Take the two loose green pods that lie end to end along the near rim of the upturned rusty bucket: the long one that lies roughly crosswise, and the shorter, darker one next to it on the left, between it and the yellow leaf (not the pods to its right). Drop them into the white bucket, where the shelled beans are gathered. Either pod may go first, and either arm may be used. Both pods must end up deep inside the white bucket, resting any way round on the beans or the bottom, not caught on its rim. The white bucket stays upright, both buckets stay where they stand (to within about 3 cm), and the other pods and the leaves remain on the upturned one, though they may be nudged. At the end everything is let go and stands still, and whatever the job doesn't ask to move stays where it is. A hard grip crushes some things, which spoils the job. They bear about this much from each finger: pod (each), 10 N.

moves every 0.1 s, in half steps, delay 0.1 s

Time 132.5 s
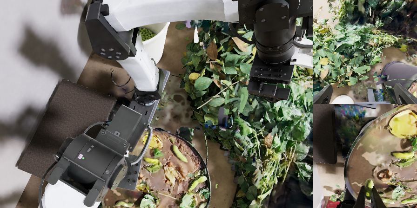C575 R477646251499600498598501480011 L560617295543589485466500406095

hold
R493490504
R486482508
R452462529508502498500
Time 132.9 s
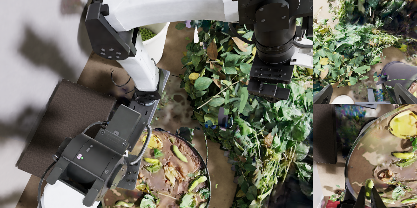C575 R477646252499600498598501481011 L560617295543589485466500406095

R421446547510506497500
R393446580520512499500
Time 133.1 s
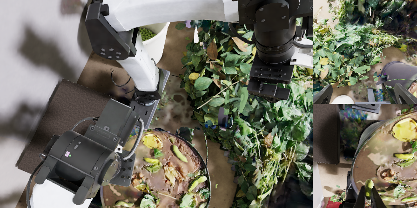C575 R473642255500600501599500483011 L560617295543589485466500406095

R385452598527520501500
R398474626533530508500
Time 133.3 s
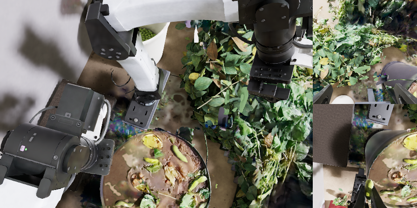C575 R463636261501600508599500485011 L560617295543589485466500406095

R413488651540536512500
R442498681549538514500
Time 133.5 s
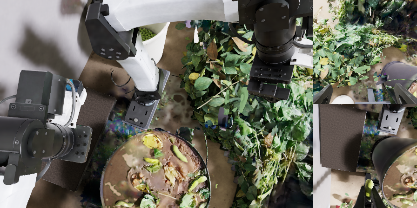C575 R453634269500599514598502482011 L560617295543589485466500406095

R461500698555538514500
R485504713563536511500
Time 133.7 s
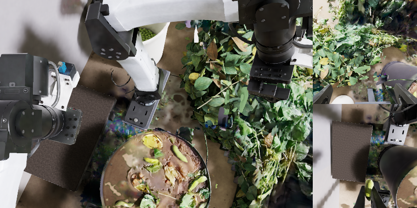C575 R448635280499597524597507475010 L560617295543589485466500406095

R502504721568532507500
R523506723571530496500
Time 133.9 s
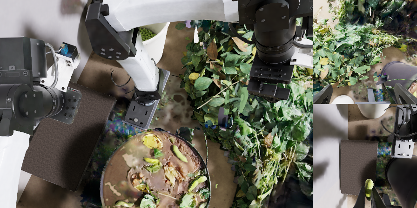C575 R447637294499594535594513469010 L560617295543589485466500406095

R540506725573528487500
R558508723570526476500
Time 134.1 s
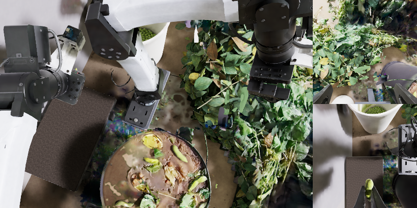C575 R447639308502588547592517465010 L560617295543589485466500406095

R571510717568526468500
R584508712562524459500
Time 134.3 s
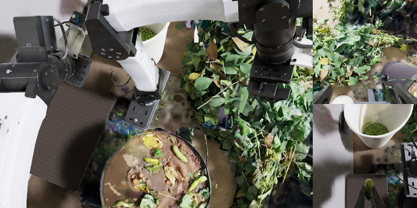C575 R450644323509581557591517462010 L560617295543589485466500406095

R595502705558522452500
R603504690551520451500
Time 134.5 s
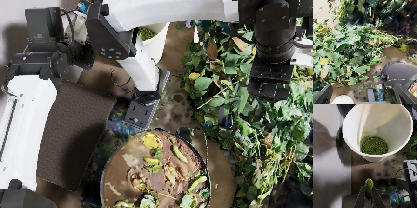C575 R454648337518574565591513460010 L560617295543589485466500406095

R606510671544520455500
R596518638532516465500
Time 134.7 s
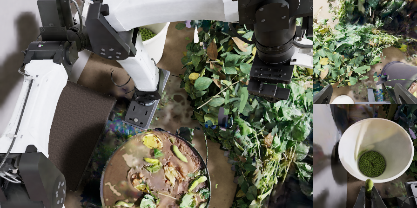C575 R460652351528565571590507458010 L560617295543589485466500406095

R584522615522514474500
R564520580514510482500
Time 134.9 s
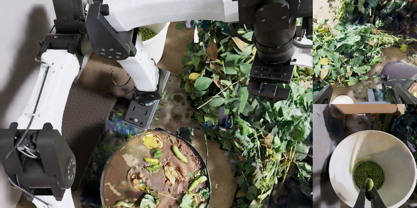C575 R466655362535559573589503455010 L560617295543589485466500406095

R550520557511508487500
R535518530506506490500
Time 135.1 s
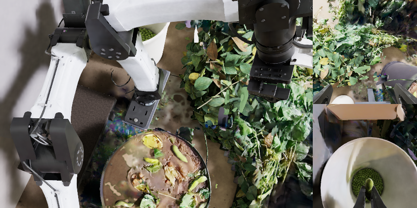C575 R470657368538555574589501454010 L560617295543589485466500406095

R528518520504504493500
R524514512505504495500
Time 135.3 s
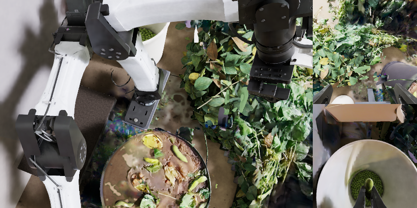C575 R471658370539555574589501454010 L560617295543589485466500406095

R523510510505504495500
R523510510505504495500
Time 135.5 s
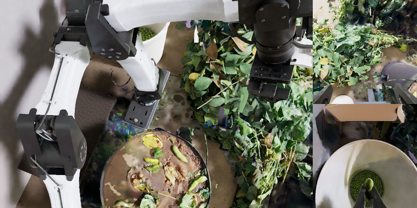C575 R471658370539555574589500454010 L560617295543589485466500406095

R521510511505504497500
R521510511505504497500
R521510511505504497500
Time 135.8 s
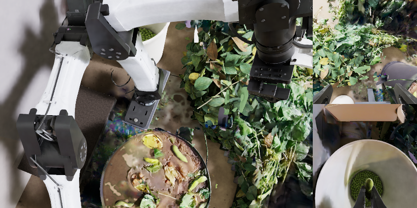C575 R471658370539555574589500454010 L560617295543589485466500406095

R519508510505504497500
R515500509505504497500
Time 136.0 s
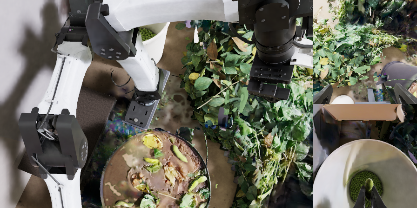C575 R472660370539554574588499453010 L560617295543589485466500406095

R506492507506502498500
R499490504
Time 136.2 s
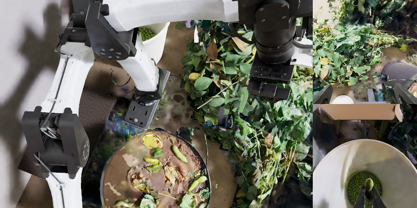C575 R474660371541553574588499452010 L560617295543589485466500406095

R497492503
R498496501
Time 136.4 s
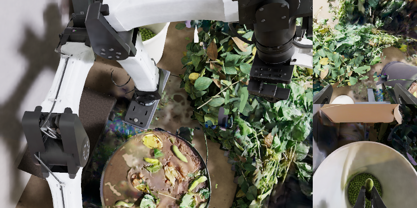C575 R474660371541552575588500452010 L560617295543589485466500406095

hold
hold
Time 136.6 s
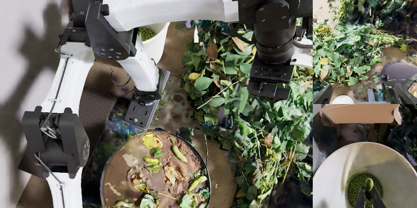C575 R474659371541552575588500452010 L560617295543589485466500406095

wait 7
R498500499500500500529
R498498499500500500529
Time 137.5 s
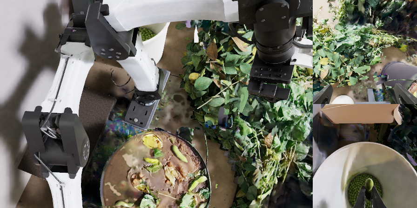C575 R474659371541552575588500452017 L560617295543589485466500406095

R497498497500500500517
R498496494
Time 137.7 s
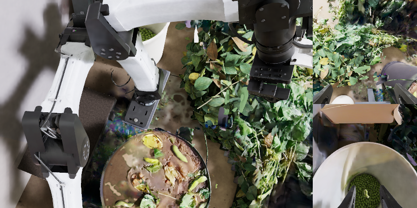C575 R474659371541552575588500452039 L560617295543589485466500406095

R494484485
R490472476
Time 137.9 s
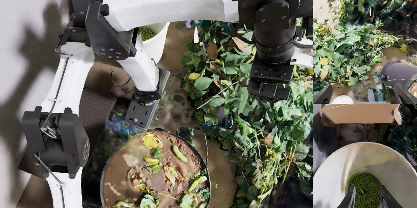C575 R474660371541552575588500452039 L560617295543589485466500406095

R484448461
R475416453
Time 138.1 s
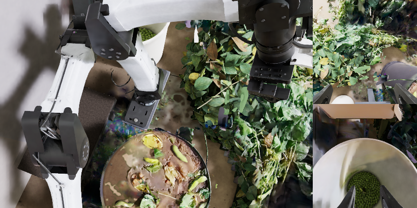C575 R474661369541554573588498452039 L560617295543589485466500406095

R469402452506500498500
R469408454506500500500
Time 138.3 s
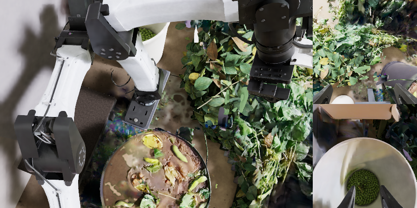C575 R472656366541554574588498452039 L560617295543589485466500406095

R480440464
R490474471
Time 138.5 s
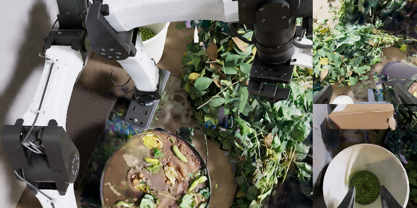C575 R470648364541551576588499453039 L560617295543589485466500406095

R497496480
R498504484
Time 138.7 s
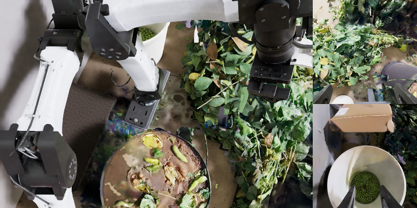C575 R469646363541551576588500453039 L560617295543589485466500406095

R498502484
R498498486
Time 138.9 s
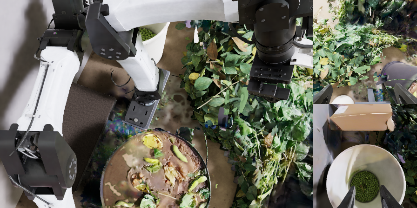C575 R469646363541551576588499453039 L560617295543589485466500406095

R499498488
R497494488
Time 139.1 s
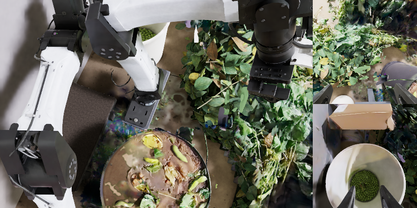C575 R469647362541552575588499453039 L560617295543589485466500406095

R497492490
R498488492
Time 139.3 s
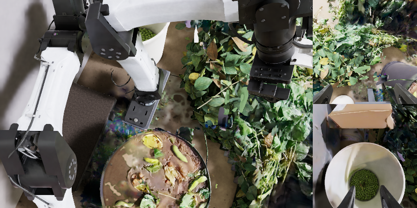C575 R469648361541553575588499452039 L560617295543589485466500406095

R497488497
R499494498
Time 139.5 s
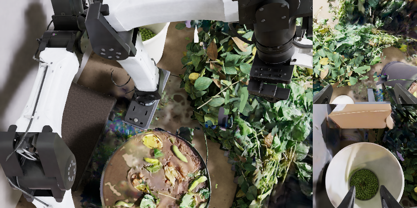C575 R469646361541552575588499452039 L560617295543589485466500406095

hold
R500506500
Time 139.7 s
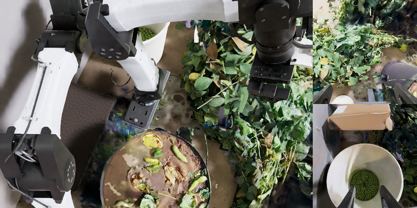C575 R469645361541552575588500452039 L560617295543589485466500406095

R500504500
hold
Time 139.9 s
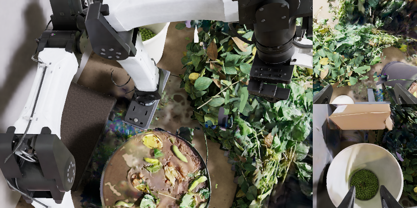C575 R469646361541552575588500452039 L560617295543589485466500406095

hold
hold
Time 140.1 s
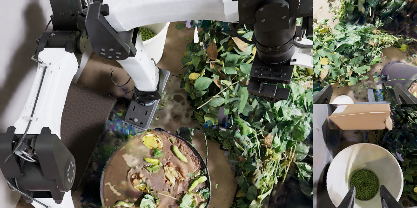C575 R469646361541552575588500452039 L560617295543589485466500406095

hold
hold
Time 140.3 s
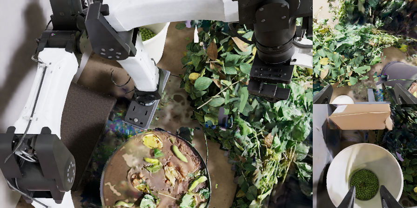C575 R469646361541552575588500452039 L560617295543589485466500406095

hold
hold
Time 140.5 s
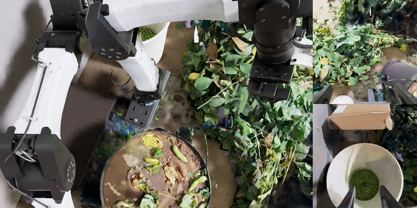C575 R469646361541552575588500452039 L560617295543589485466500406095

hold
hold
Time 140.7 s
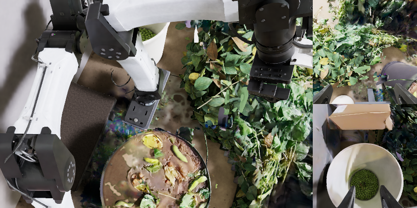C575 R469646361541552575588500452039 L560617295543589485466500406095

hold
hold
